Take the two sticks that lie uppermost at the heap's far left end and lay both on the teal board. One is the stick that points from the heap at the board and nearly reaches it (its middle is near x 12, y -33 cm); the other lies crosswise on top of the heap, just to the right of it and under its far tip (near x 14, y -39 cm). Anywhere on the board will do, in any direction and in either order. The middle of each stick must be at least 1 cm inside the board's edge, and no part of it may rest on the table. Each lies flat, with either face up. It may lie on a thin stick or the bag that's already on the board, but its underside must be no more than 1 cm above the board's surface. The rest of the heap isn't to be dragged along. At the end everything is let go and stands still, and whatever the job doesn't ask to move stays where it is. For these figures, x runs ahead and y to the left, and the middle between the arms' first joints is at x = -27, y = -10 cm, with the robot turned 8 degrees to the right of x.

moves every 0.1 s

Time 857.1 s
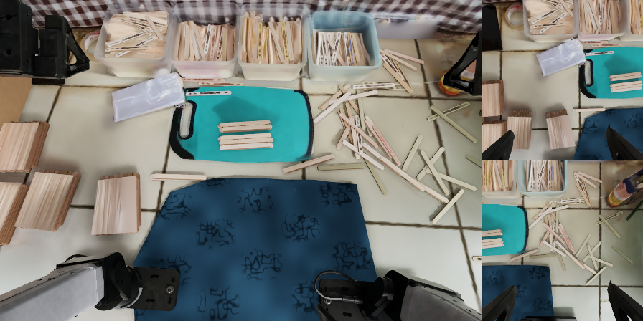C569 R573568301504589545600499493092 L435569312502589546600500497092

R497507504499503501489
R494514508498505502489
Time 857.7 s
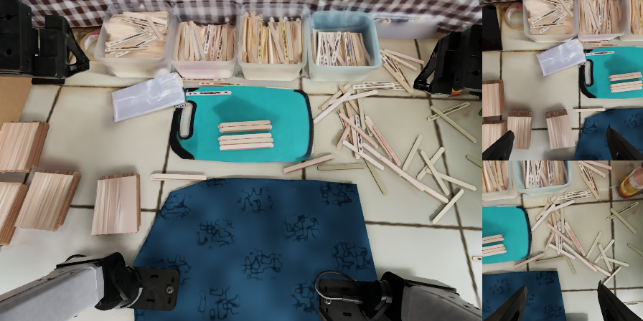C569 R567579307504592539599503483068 L435569312502589546600500497092

R490529519496518503489
R488533521496519504495
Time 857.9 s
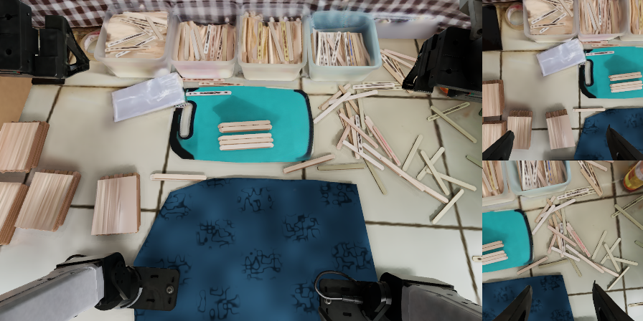C569 R565584310505593536597504476060 L435569312502589546600500497092

R493524514497515503500
R492523514497515503488
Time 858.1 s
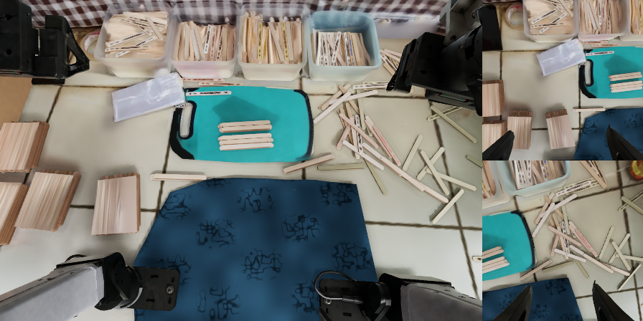C569 R563588312505594533596505471060 L435569312502589546600500497092

R490523518498516502488
R486531522496517503494
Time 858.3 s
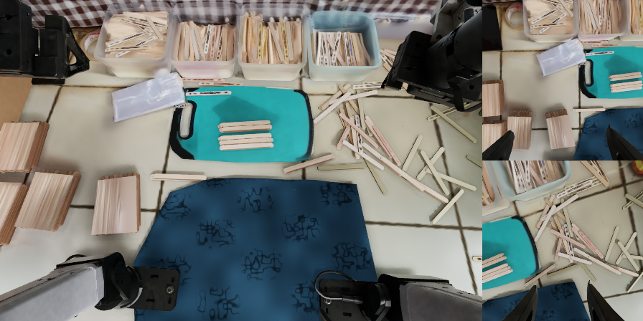C569 R561592315506595531593506463048 L435569312502589546600500497092

R491525514496514502500
R492523515497514502489
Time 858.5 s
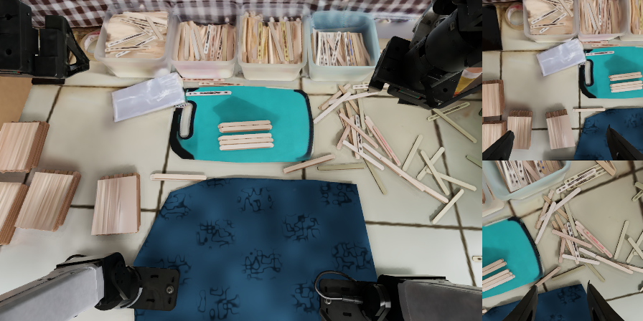C569 R559597318506596527590506457046 L435569312502589546600500497092

R490524518498515502488
R486531522497516503494
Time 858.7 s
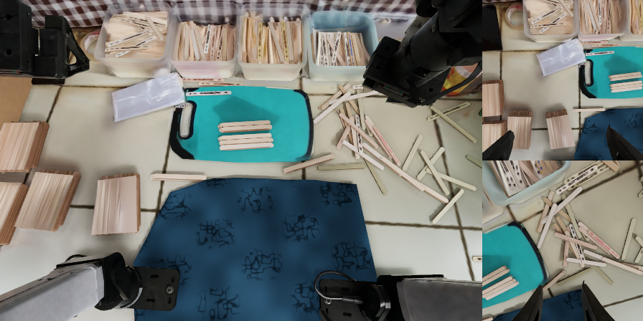C569 R557602321507597525587507452037 L435569312502589546600500497092

R491523516498513502500
R491522516498514502489
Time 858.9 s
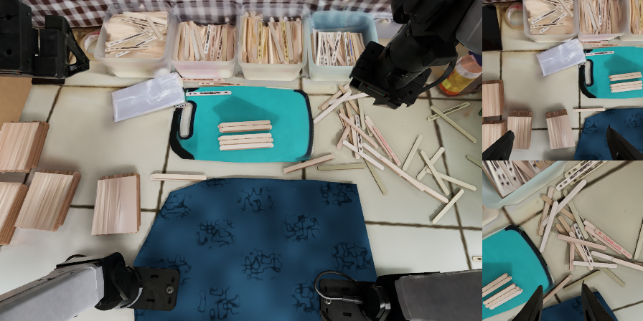C569 R555606322506597522585506447037 L435569312502589546600500497092

R489524519498515502489
R485531523497516503494
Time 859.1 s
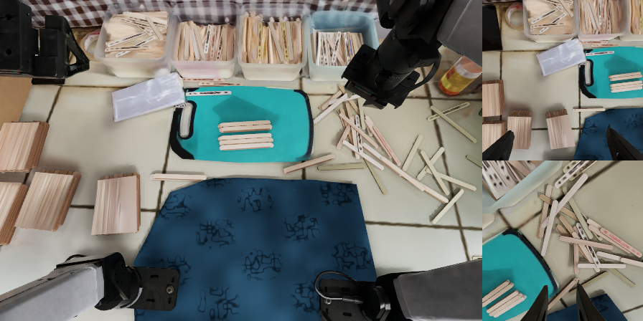C569 R553612324506598518580506440027 L435569312502589546600500497092

R490520520499512502500
R491513522501513502500
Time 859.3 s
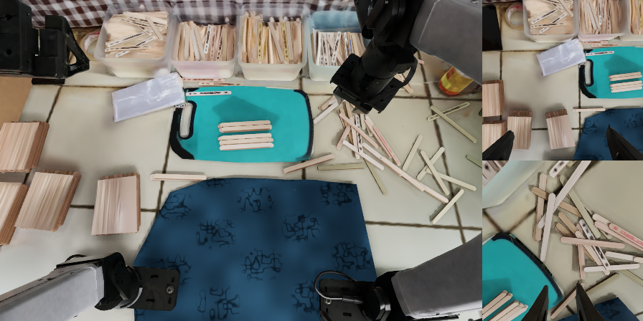C569 R551618326507599513576503435026 L435569312502589546600500497092

R490509525503512502500
R489513525503512502500
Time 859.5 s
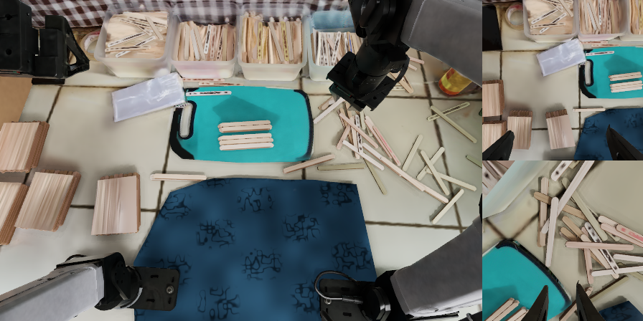C569 R550621328506599512572504431026 L435569312502589546600500497092

R490514520501510502500
R492508519502509502500
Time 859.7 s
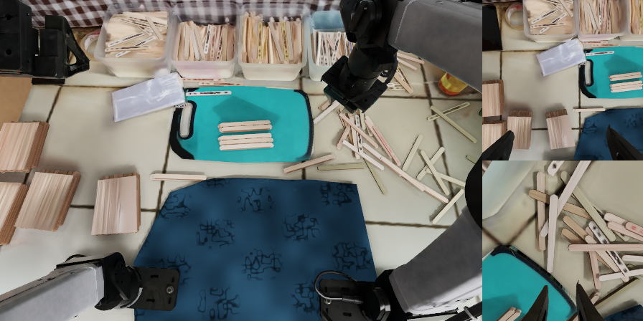C569 R549625329506599510569503427026 L435569312502589546600500497092

R493504518503506502500
R493503517504504501500
